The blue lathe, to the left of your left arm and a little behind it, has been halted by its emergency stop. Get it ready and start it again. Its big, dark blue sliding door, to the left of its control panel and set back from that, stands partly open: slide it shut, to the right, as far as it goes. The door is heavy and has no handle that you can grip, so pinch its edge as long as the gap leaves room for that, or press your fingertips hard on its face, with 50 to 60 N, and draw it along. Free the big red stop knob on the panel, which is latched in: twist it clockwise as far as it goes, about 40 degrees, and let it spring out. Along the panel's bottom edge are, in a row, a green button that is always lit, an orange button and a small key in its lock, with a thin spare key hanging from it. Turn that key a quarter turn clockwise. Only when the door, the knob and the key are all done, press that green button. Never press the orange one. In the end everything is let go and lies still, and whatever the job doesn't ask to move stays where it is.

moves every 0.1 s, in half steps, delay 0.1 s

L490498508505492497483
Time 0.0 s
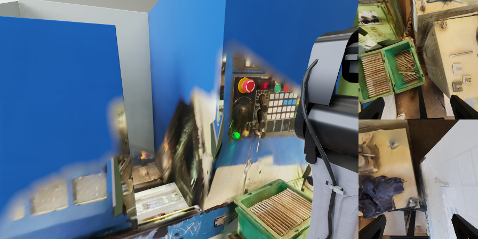C516 R662535152547588510524498403092 L622534323548587511524499403092

L482494514510484494483
L465488529520468486492
L449472542528454476500
L437462553536444469500
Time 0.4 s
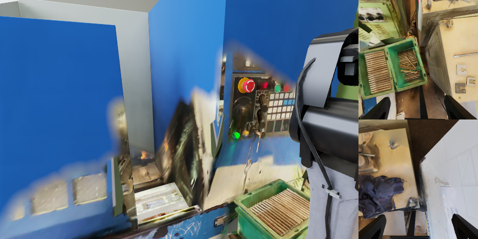C516 R662535152547588510524498403092 L619536325547586518531502405076

L435456561541436466500
L437458570543432467500
L438460572543430467500
L438458574544428467500
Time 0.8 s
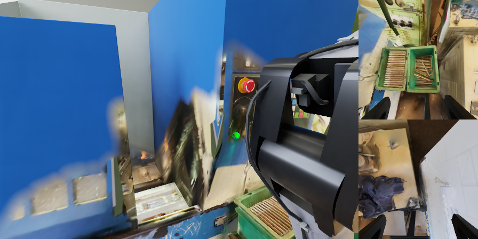C516 R662535152547588510524498403092 L607533331548574546557513419076

L434454573545428465500
L430450574547426464500
L426448573548426462500
L422446570548426462500
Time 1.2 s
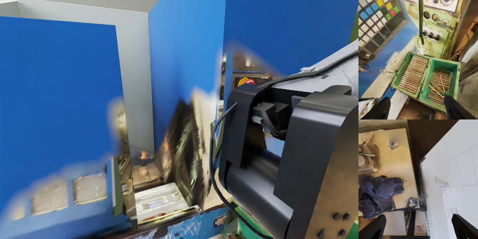C516 R662535152547588510524498403092 L597531340536557573581520445076

L421444568550426460500
L419442566550426460500
L415442565550426460500
L410440562550426460500
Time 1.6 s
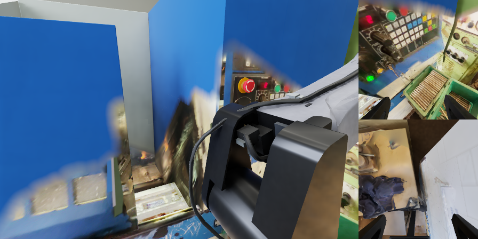C516 R662535152547588510524498403092 L587528349516536592596517477076

L409442557550426460500
L412442554552428461500
L412440554552430461500
L411440568547440466500
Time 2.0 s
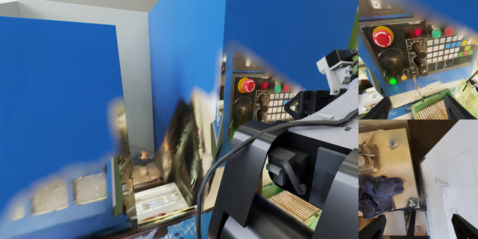C516 R662535152547588510524498403092 L575524359485516598599503515076

L412440580542450471500
L438450576531468480500
L470462567521490488500
L497472540516506493500
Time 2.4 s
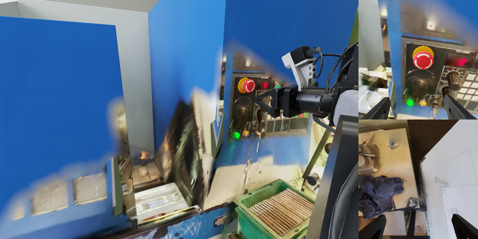C516 R662535152547588510524498403092 L559519371455503589589487545076

L508476520511510496500
L507476506509508496500
L506482501507506497500
L504484501506504499500
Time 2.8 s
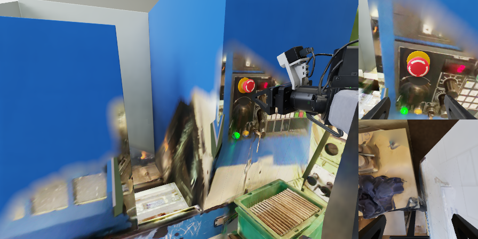C516 R662535152547588510524498403092 L560519375457502590589485542076

L502484500504504499500
L500488500
L500492498
L498492498
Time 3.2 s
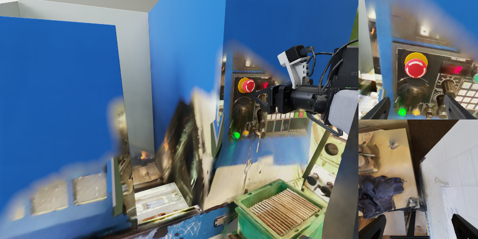C516 R662535152547588510524498403092 L561518375459501591590484541076

L498492498
L498492498
L497492497
L498492498
L498492498
L498494498
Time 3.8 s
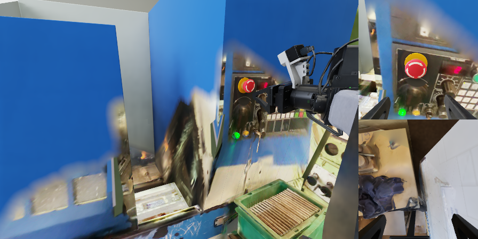C516 R662535152547588510524498403092 L560517375459500591590484540076

L498494500
L498496500
hold
hold
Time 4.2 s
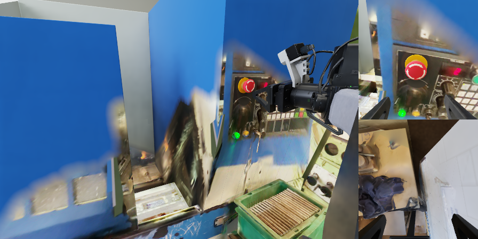C516 R662535152547588510524498403092 L560517375459500591590483540076

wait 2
L493496515500496500500
L485492529500492500500
L478488550500488500500
L479490565500488500500
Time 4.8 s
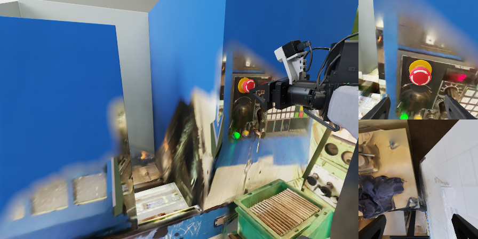C516 R662535152547588510524498403092 L557514376455499589588482544076

L487502565498494502500
L492506554
L495502538
L494496534502502498500
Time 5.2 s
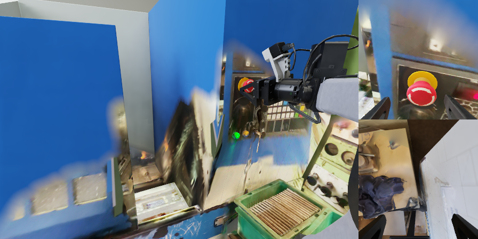C516 R662535152547588510524498403092 L553515385450501587586484549076

L502500527502502500487
L505506522500502500487
L509508514500504500484
L508506512500502500490
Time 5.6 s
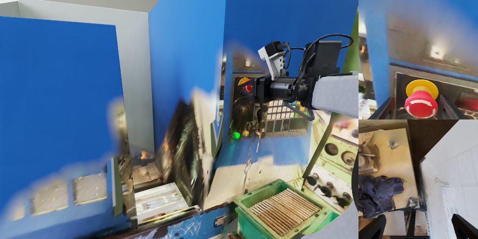C516 R662535152547588510524498403092 L552514388450500587585483549061

L506508512500502500471
L506508512498502502476
L502510509498500502488
L501510506498498502489
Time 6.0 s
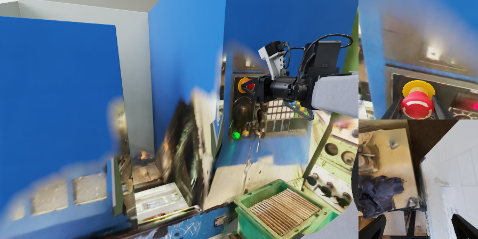C516 R662535152547588510524498403092 L553513388452499588586482547041

L501510506498498502489
L501508504498498502489
L501508504479500536490
L502508502459498571490
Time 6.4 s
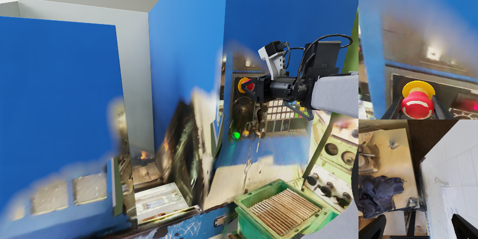C516 R662535152547588510524498403092 L553513389452499588587483547041

L501508504441498604490
L501508504433498622490
L500508502437498613490
L500508500445498596490
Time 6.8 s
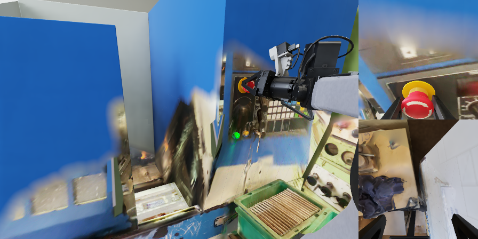C516 R662535152547588510524498403092 L554513389453498588583532545041

L501508496463498565490
L502508492474498541490
L502508492478498534519
L500508492478498534519
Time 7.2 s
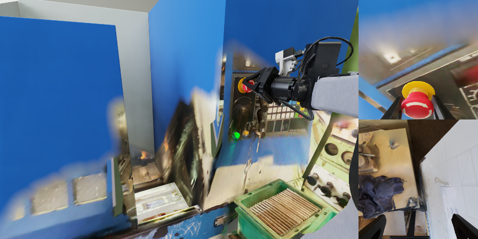C516 R662535152547588510524498403092 L554513389453498588573555540043

L495508493484498523513
L495508493491498512500
L498508491492498506500
L500508492495498505500
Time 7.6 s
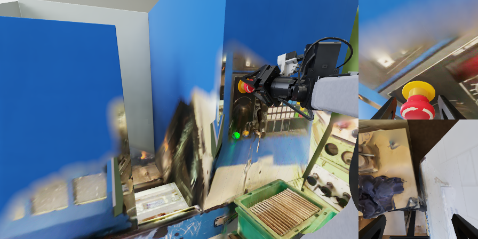C516 R662535152547588510524498403092 L554513389453498588566566536059

L508508473498498500500
L518506455501498494500
L539532439509500477500
L549560431519498463500
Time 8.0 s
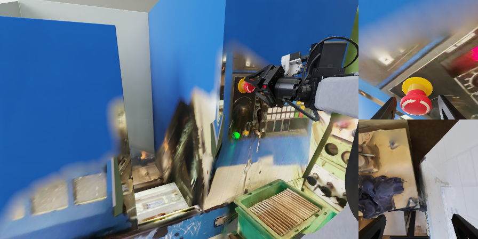C516 R662535152547588510524498403092 L557514386454498589566566536059

L546604459524494448472
L542624489533492436472
L535628510542490425486
L541626520547492420500
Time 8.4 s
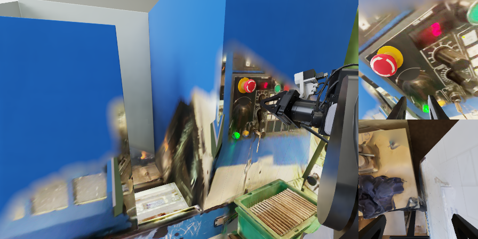C516 R662535152547588510524498403092 L566531381454501589576552538031

L530606529548494423500
L516584538548494425500
L494552546543496436500
L480532553536498449500
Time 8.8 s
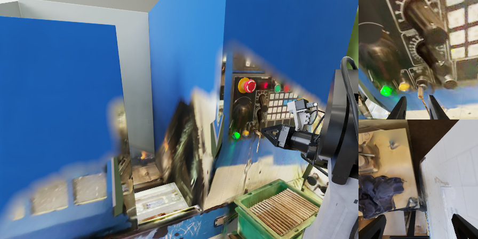C516 R662535152547588510524498403092 L571552387452503588585524546031

L473514547529500464500
L480506543520504476500
L496498528514508483500
L502494519511508486500
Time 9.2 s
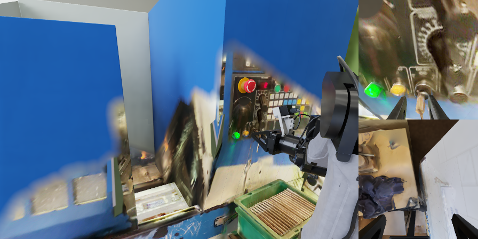C516 R662535152547588510524498403092 L567556392448501586585508551031

L500494518511508488500
L498494518511508488500
L500494518511508488500
L500494518510508490500
L500494518510508490500
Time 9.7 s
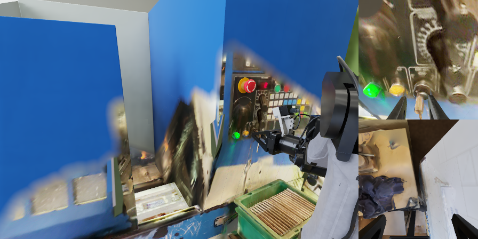C516 R662535152547588510524498403092 L567556393449501586586507551031

L500494518509508490500
L498494516509508490500
L500494516509508490500
L500494518509508490500
L500494518509508490500
L498494518509508490500
L500492516509516490500
L500490516509524490500
L500492516509524490500
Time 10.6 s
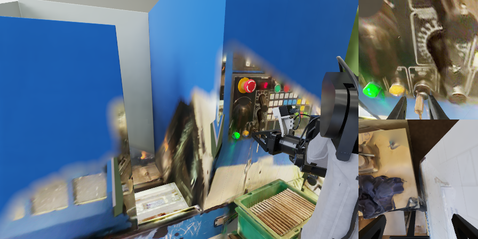C516 R662535152547588510524498403092 L567556393450500586586507550031

L501492515509520490500
L506492501506512491500
L505494497506508491500
L501494496506506491468
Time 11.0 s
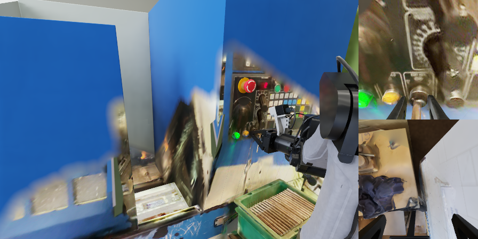C516 R662535152547588510524498403092 L567556395455501590589505544031

L501494496506506491468
L499494496506504493477
L499494496506502493476
L499496496506502493476
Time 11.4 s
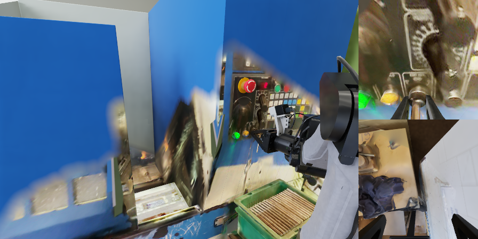C516 R662535152547588510524498403092 L567556395458501591591504542024

L499496496489500532490
L499496496469500571490
L497496497451498616490
L495496497435496651490
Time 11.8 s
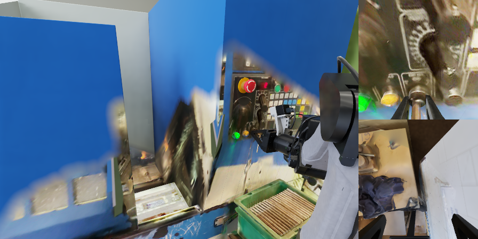C516 R662535152547588510524498403092 L567556395460500592591514540024

L495496497425496674490
L495496497418494688490
L495496497417494692490
L494496499417494694490
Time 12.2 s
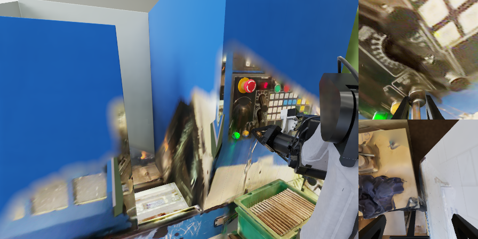C516 R662535152547588510524498403092 L568555395461499592569566529024

L494498499425494676490
L494498499434494653490
L494498499448494621490
L494498499461494590490
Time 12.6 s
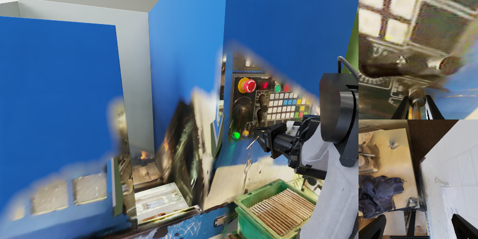C516 R662535152547588510524498403092 L568555395463499593523597510024

L494498499473492564490
L494498499479492547490
L494498499483492539490
L494498499484492535490
